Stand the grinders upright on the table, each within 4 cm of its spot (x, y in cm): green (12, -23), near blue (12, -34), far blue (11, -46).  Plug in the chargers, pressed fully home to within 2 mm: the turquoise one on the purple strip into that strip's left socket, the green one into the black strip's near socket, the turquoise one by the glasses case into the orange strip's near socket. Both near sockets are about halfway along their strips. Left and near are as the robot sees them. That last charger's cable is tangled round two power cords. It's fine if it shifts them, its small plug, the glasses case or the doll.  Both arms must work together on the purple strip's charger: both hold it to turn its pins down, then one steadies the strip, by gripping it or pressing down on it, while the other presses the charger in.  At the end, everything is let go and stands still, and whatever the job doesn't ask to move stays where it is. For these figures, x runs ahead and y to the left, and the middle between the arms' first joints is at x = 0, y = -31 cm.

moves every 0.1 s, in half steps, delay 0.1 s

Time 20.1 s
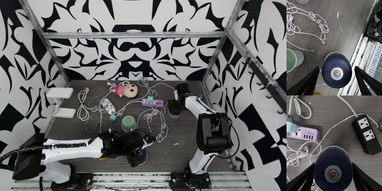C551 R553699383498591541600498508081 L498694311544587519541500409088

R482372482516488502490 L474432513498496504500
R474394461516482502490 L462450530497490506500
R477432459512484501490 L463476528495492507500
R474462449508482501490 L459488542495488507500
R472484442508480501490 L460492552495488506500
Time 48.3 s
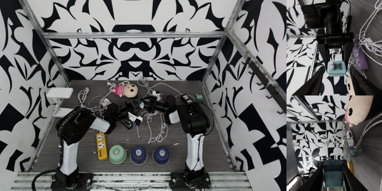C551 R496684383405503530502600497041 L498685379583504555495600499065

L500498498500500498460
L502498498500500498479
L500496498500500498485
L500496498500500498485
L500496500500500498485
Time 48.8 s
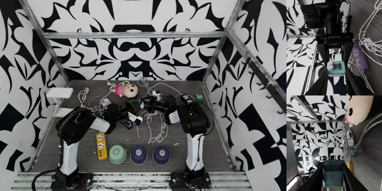C551 R495684383405503530502600498041 L498685379583505555495600499040

R502502500492500497490 L502494500492500497490
R502502500482500496490 L502494500484500496490
R504504502468500494490 L504490502469500492490
R504502504457500491490 L504486504457500491490
R506498505449500490490 L503482506449500490490
R506502505443500489490 L503482506443500489490
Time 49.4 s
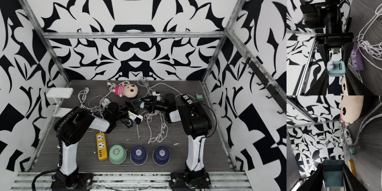C551 R496685384405510529506599484041 L498685380583509555499599486040

R506508501437500489490 L504488504439500489490
R506514497433502490490 L504494502437502489490
R507516495433502488490 L502494500435504486490
R507514491433502490490 L502492500435504486490
R507510491433502490490 L502490498435504486490
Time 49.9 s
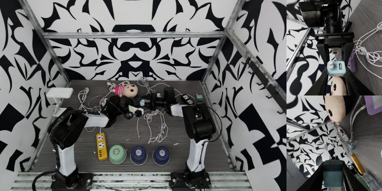C551 R496685386406525524512588454041 L499683383583521552505589455040

R508508487433502490490 L502486498435502486490
R508506487431500490490 L502486498435502486490
R506508485431500490490 L500486496433502486490
R504512482428500492490 L498492498431500486490
R502522480426500492490 L496500496429500488490
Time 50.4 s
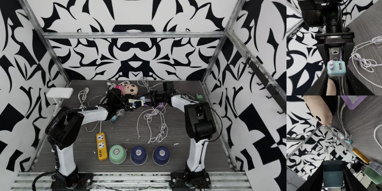C551 R497683388409539515517568429041 L500680385585530542511569428040

R505524478424500491490 L498504496427500488490
R505526478423500491490 L498504496427500488490
R509528477423502491490 L500508496425500485490
R509530475421502491490 L502510496425500485490
R511528473421504491490 L504510496425500485490
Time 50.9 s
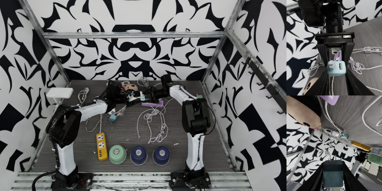C551 R497683389412547500521539410041 L499678387587537531515540410040

R511524475421504491490 L502506498425500485490
R509522473428504492490 L503504494433500488490
R507520473436504495490 L501504492441498489490
R505520472450504498490 L499504490455498493490
R505520476462502500490 L499504492466498494490
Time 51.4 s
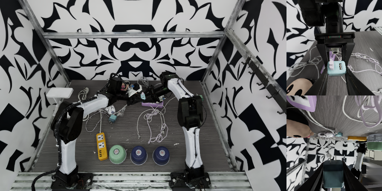C551 R498683388415551485522509403041 L500678389590540519516510402040

R502518482472502501490 L498502496474498497490
R501516488477502503490 L498502500480498498490
R501516490481502504490 L496502500484498498490
R499518492481502504490 L496502502486496498490
R499516494486502502490 L496500502488496499490
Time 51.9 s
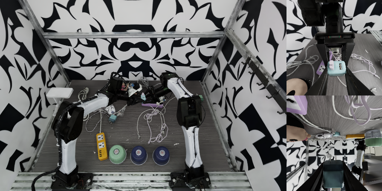C551 R499684387415550482521500402041 L500679387590540515516501401040

R500510498490502503490 L498496504492496497490
L497490506
L499488506
L501488506
L502488504
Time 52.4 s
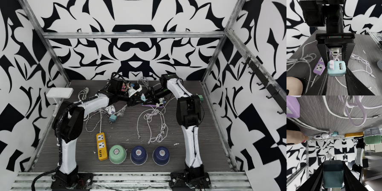C551 R498686386414547479521495402041 L500680387590541513517496401040

R500502504 L502488504
L501490506
L502490504
L502490504
L502490504
L500490504
R500504502500500498520 L500490504
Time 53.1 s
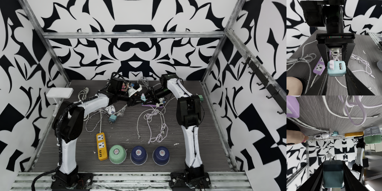C551 R499685386414547479521495402041 L500680387590541513517495402040

R500504500500500498520 L502492504
R502504498500500498515 L500494500506504501490
R503498492 L497512490504506504490
R503498490 L494522485501506506490
R503498488 L496524483501506506490
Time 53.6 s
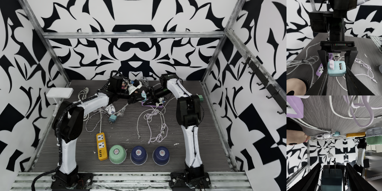C551 R498686388414547481520496402060 L501676389591538517520496402040

R509494491 L496524485499506506490
R513492491 L496522485497506506490
R527482497 L495514489
R538474502 L499510492
R553474514504500496500 L500506496498498500490
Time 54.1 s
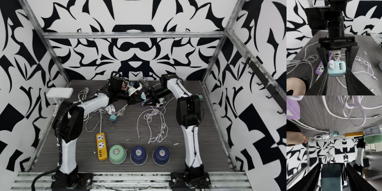C551 R499685386414547479521494402060 L501678388590540515518498402040

R562488517501502492500 L502504500498494498490
R560514519498506482493 L505504511500482498490
R554534518497506475493 L507496525504472496490
R548548524500510468488 L510492537506458497490
R547556532500512464492 L517484544509450495490
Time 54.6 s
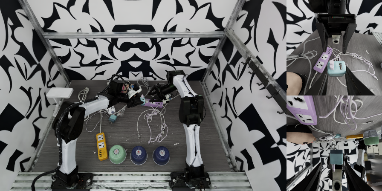C551 R509684391418554484517496401051 L499685388588543519524494403040

R550562540503516460489 L518478550511444493490
R551566548503518458492 L516476556511440493490
R552568552505520458488 L509476559511436491490
R552568554507520457492 L507476561511434491490
R554566555507520457489 L503482561511432491490
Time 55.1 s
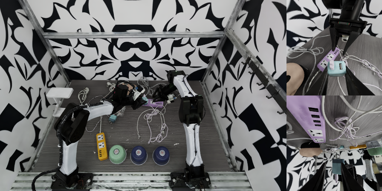C551 R516694397431572490508493401033 L503688393578544544550497414040

R556564557507520457493 L503488561511432493490
R552560554507520460489 L501498561509432493490
R549554548506518462492 L499510562507432493490
R540540537505514470500 L499514564505432493490
R531528532506510479500 L499506564507432491490
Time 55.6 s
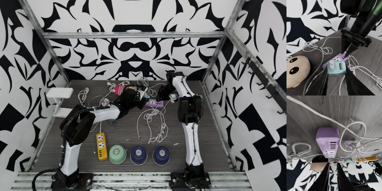C551 R524705404449586497497495400017 L505689399559543568576500434040

R522516523506508487500 L499500560509432491490
R514510518503506490500 L498502556509432491490
R510508515503504494500 L492514549507436493490
R507506513 L487524541505444494490
R507508507 L482528532502452496490
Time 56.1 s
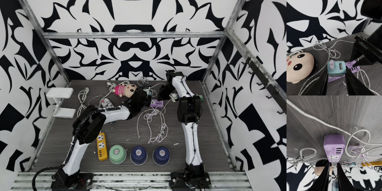C551 R526707407454589500493497400017 L507691407535539585592501462040

R506506505 L483526526502460498490
R506506505 L488520521502466496490
R504504504 L492518517504472496490
R504502504 L494520513504474496490
R502500504 L494522513504478496490
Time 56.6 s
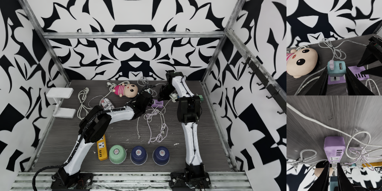C551 R527708407456590500493496400017 L505695410520539590598501478040

R502498504 L495520511502480496490
R502498504 L497514510502482496490
L497506510504484496490
L499504508504488496490
L499506506504490498490
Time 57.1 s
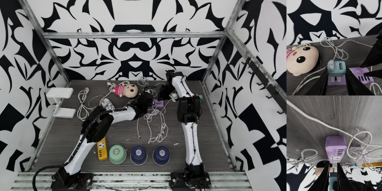C551 R527708407456590501493497400017 L505697411515540591599501483040

L499506506504490498490
L502506504504492498490
L502502504502494498490
L500496504
L500492504
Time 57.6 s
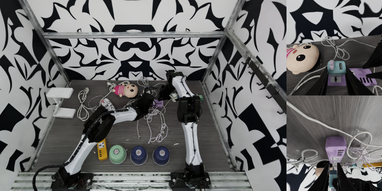C551 R527708407456590501492497400017 L505699411511539591599501487040

L500494502
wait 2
R500506498 L500500500
R500514500 L500504500
R500524498 L500510500
R500534496 L500518500
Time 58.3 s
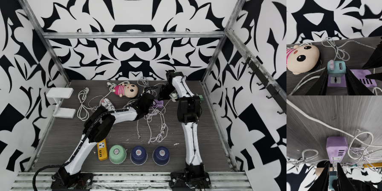C551 R527708408456590502492498400017 L505698412511538592599501488040

R501536494 L498524498498502502490
R500528498 L498530498
R502518498 L496528496
R502514496498500498500 L496526496
R505518493 L496526496
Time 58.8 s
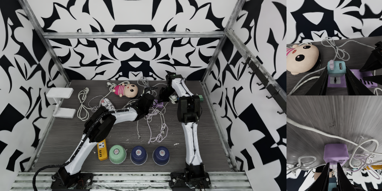C551 R527713407455589500492497400017 L505699412511538592599500488040

R505522491495500493500 L496526496
R507526491495500493500 L496528496494502503490
R507528489493500493500 L494528495494502503490
R507528489493500493500 L494526495494502503490
R507528489493500493500 L494524495496502504490
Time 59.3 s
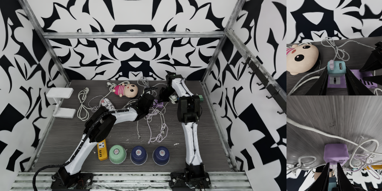C551 R527713407455589500492497400017 L505700412511537592599500488040

R507528489495500493500 L494526495494502503490
R507528489495500493500 L494524495496502504490
R507528489495500493500 L496522496496502504490
R507528489495500493500 L498516496
R507528489493500493500 L500506498
R507528489493500493500
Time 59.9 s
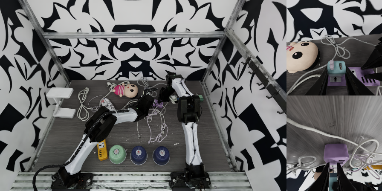C551 R527713407455589501492497400017 L505703411511539591599501487040

R507528489495500493500
R507528489495500493500
R507528489495500493500
R507528489495500493500
R507528489493500493500
R507528489495500493500 L496498500
R507528489495500493500 L496498502
R507528489493500493500 L494500501
R507528489495500493500 L496498504500500498490
R507528489495500493500 L498502502
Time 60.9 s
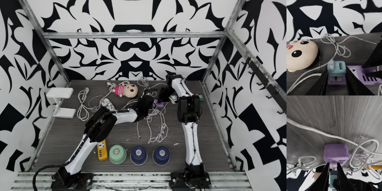C551 R527713407455589501492497400017 L504704411511541591599502487040

R507528489495500493500 L500504502
R507528489495500493500 L500506502
R507528489493500493500 L500508502
R507528489495500493500 L500508502
R507526489495500493500 L500508504
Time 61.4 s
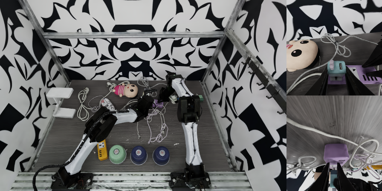C551 R527713407455589501492497400017 L504705410512540591599501487040

R507528489495500493500 L500508502
R507528489493500493500 L500508502
R507528489493500493500 L500508502
R507528489495500493500 L500508502
R507528489495500493500 L500508502
R507528489495500493500 L500508502
R507528489493500493500 L498506500
R507528489493500493500 L498506500
